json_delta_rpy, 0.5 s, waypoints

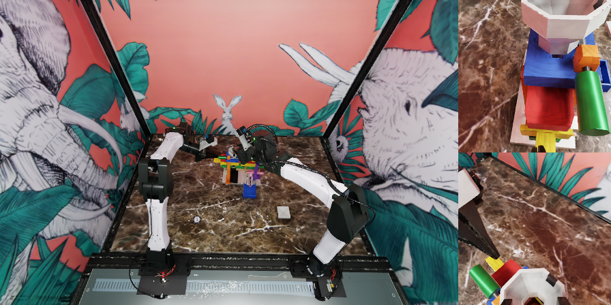R 414 17 251, 66 58 -49, 66 -75 0, 30. L 442 121 165, 2 -86 -51, -100 -3 0, 0. Camera -129 56 874, 64 -1 -77, 1 -100 1

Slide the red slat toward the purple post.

{"right": {"position": {"x": -140.9, "y": -56.4, "z": -19.4}, "rotation": {"roll": -20.1, "pitch": -18.3, "yaw": 5.9}, "grip": 0.30}, "left": {"position": {"x": 0.2, "y": 0.0, "z": 0.1}}}
